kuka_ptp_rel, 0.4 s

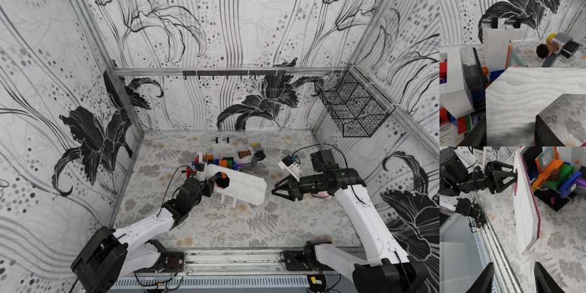R joints 5 64 64 -71 -53 -27, 192 -156 260, 14 81 -56, 71 -48 -51, 47. L joints -39 66 26 17 -10 -15, 302 106 167, 83 -42 -36, -40 -91 15, 46. Camera -129 58 895, 64 0 -77, -1 -100 -1

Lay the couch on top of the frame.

R: PTP_REL {A1 0.00, A2 0.00, A3 0.11, A4 0.00, A5 0.00, A6 0.00}
R: GRIP(47.1)
L: PTP_REL {A1 -1.06, A2 1.11, A3 -0.22, A4 1.39, A5 -0.27, A6 0.51}
L: GRIP(1.3)
